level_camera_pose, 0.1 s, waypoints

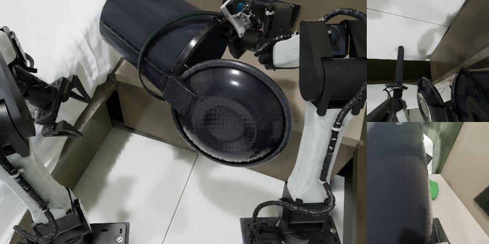R 109 533 723, -67 26 70, 65 -24 72, 9. L -240 569 445, 60 80 6, 4 -11 99, 94. Camera 702, 0 80 60, 100 0 0
R527633431433526570565476572009 L440642361560580506504489599094

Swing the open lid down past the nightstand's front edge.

R530626438424500565562470573000 L450647364569573503502494600094
